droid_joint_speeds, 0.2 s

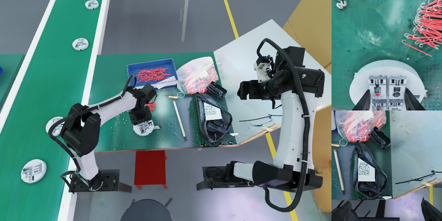R joints -13 78 99 -85 -6 -11, 274 -353 299, 45 1 -89, -1 -100 -1, 92. L joints -37 111 79 -59 1 -57, 279 100 41, -1 1 -100, 34 -94 -1, 43. Camera -82 -19 855, 46 0 -89, -3 -100 -1

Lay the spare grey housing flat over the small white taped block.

[0.00, 0.00, 0.00, 0.00, 0.00, 0.00, 0.00, 0.01, 0.00, 0.01, 0.00, 0.00, 0.01, 0.65]
